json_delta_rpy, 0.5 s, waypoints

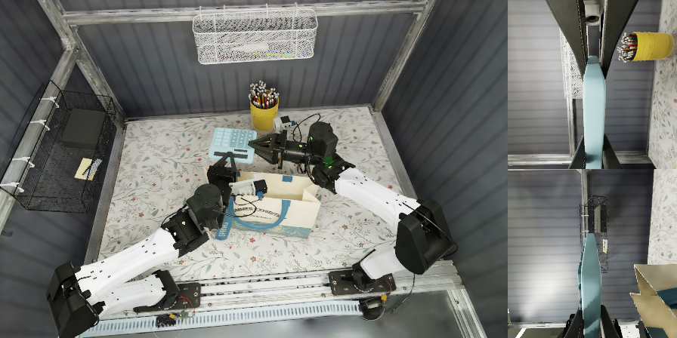R 319 12 330, 27 96 -1, -2 -1 -100, 12. L 284 79 331, 97 -25 -2, -1 2 -100, 12. Camera -145 40 946, 53 -3 -85, -8 -100 -1

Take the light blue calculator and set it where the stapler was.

{"right": {"position": {"x": -1.5, "y": 2.3, "z": -0.5}, "rotation": {"roll": 0.0, "pitch": 0.2, "yaw": 0.6}, "grip": 0.00}, "left": {"position": {"x": -0.4, "y": -1.5, "z": 0.5}, "rotation": {"roll": 0.1, "pitch": -0.4, "yaw": -0.4}, "grip": 0.59}}
